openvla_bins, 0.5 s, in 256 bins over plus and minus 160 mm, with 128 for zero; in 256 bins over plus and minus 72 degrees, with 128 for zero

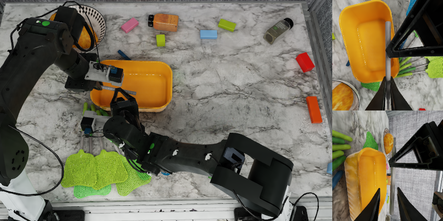R -130 -40 788, -32 -73 60, 3 -64 -77, 33. L -188 -69 790, 31 36 88, -20 93 -31, 8. Camera 850, 2 -36 -93

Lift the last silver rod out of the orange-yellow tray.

147 146 115 85 132 133 94 79 115 118 127 125 119 0
